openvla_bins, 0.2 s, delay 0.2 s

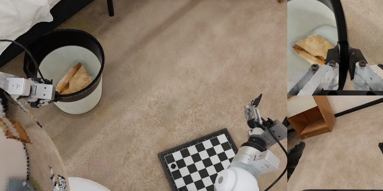R 385 29 913, 53 -67 52, 75 65 8, 101. L -276 8 1031, 44 15 88, -9 99 -12, 11. Camera 1142, 0 -45 -89

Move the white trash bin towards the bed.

128 128 128 128 128 128 255 128 130 131 128 128 128 97
